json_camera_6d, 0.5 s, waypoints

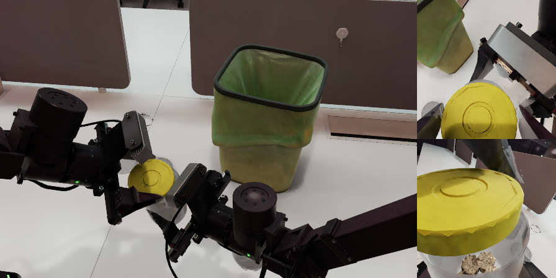R -73 101 676, -82 -29 50, 53 -70 47, 70. L -90 60 616, 75 20 63, 26 79 -56, 74. Camera 701, 0 -77 -64
{"right": {"position": [-0.073, 0.101, 0.676], "rotation": [-0.212, -0.647, -0.733, 0.535, -0.704, 0.467], "gripper": 0.070}, "left": {"position": [-0.090, 0.060, 0.616], "rotation": [0.610, -0.584, -0.536, 0.259, 0.786, -0.561], "gripper": 0.074}}

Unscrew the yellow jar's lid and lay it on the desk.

{"right": {"position": [-0.052, 0.084, 0.697], "rotation": [-0.216, -0.651, -0.728, 0.548, -0.698, 0.461], "gripper": 0.049}, "left": {"position": [-0.142, 0.070, 0.605], "rotation": [0.607, -0.581, -0.543, 0.257, 0.790, -0.557], "gripper": 0.052}}
